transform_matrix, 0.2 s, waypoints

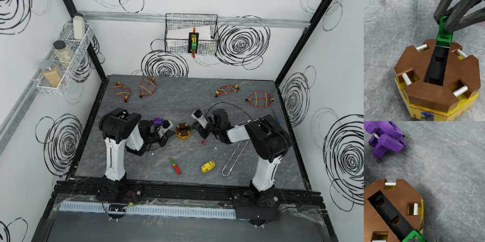R 350 -29 60, 42 74 -52, 87 -49 0, 18. L 318 83 25, 47 -81 -35, -86 -50 -1, 0. Camera -197 24 930, 55 1 -84, 4 -100 1
right matrix: 0.255 0.870 0.422 0.350 0.456 -0.493 0.740 -0.029 0.852 0.004 -0.523 0.060; gripper: 0.018
left matrix: 0.169 -0.864 0.473 0.318 -0.301 -0.503 -0.810 0.083 0.938 -0.006 -0.345 0.025; gripper: 0.000

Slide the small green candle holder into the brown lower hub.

right matrix: 0.263 0.868 0.421 0.348 0.452 -0.496 0.742 -0.021 0.853 -0.005 -0.523 0.059; gripper: 0.000
left matrix: 0.169 -0.864 0.474 0.318 -0.301 -0.503 -0.810 0.083 0.938 -0.006 -0.345 0.025
